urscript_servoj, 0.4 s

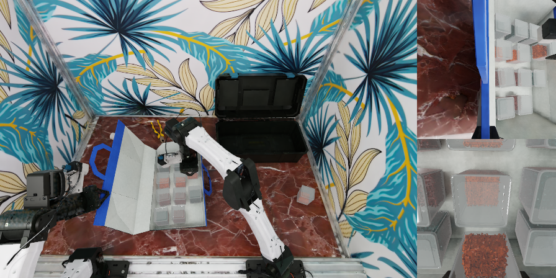R joints 42 135 135 -89 1 -53, 343 1 121, 1 1 -100, 100 9 1, 50. L joints 3 39 59 -70 22 -18, 176 248 245, 59 -34 -73, 7 -88 47, 5. Camera -111 -66 884, 62 -1 -78, 0 -100 1
servoj([0.7381, 2.3497, 2.3564, -1.5459, 0.0218, -0.9202]) # right
rq_move(116) # right
servoj([0.0608, 0.6801, 1.0231, -1.2265, 0.3909, -0.3186]) # left
rq_move(242) # left

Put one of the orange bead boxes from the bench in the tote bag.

servoj([0.7249, 2.3222, 2.1096, -1.3500, 0.0257, -0.9251]) # right
rq_move(147) # right
rq_move(255) # left
